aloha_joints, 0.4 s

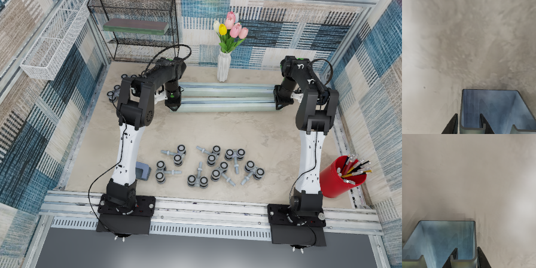R joints 1 143 127 -74 0 87, 483 -292 28, -1 0 -100, -100 -8 1, 18. L joints -15 135 113 -67 0 -110, 442 182 28, -1 0 -100, 100 9 -1, 20. Camera -191 41 877, 51 1 -86, 6 -100 2
[-0.267, 2.360, 1.971, -1.172, 0.001, -1.927, 0.22, 0.021, 2.492, 2.211, -1.283, -0.003, 1.512, 0.19]

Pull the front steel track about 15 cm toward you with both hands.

[-0.268, 2.358, 1.976, -1.180, 0.001, -1.926, 0.13, 0.021, 2.492, 2.211, -1.281, -0.003, 1.511, 0.13]
